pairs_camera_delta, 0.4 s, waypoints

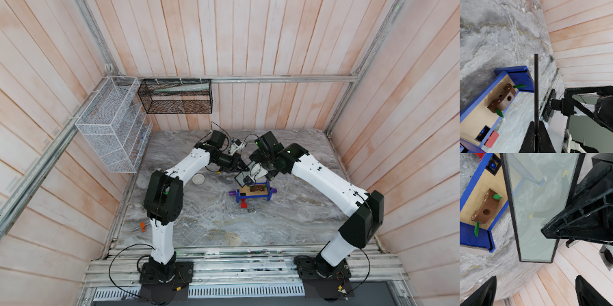R 125 52 813, -19 15 97, -66 -75 -1, 80. L 74 72 845, 88 37 28, 41 -30 -86, 4. Camera 880, 0 -63 -78

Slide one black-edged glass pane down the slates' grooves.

R: position x=+6 y=-4 z=-20 rotation rx=+0.6 ry=+0.5 rz=+1.2 grip=+1 | L: position x=+0 y=+2 z=-1 rotation rx=+0.0 ry=-0.2 rz=+0.0 grip=-4
